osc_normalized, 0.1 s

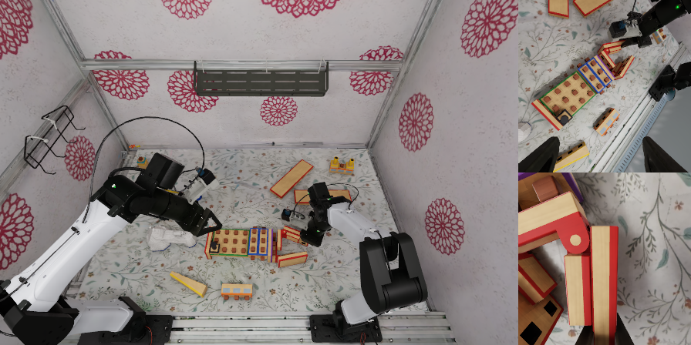R 267 -213 52, 11 23 -97, 91 -40 1, 15. L 211 74 281, 15 -60 -79, -67 -64 36, 77. Camera -130 -65 890, 63 1 -77, 0 -100 -1

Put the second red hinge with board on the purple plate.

[0.005, 0.002, 0.000, 0.010, 0.004, -0.010, 1.00, 0.000, 0.000, 0.000, 0.000, 0.000, 0.000, -0.70]
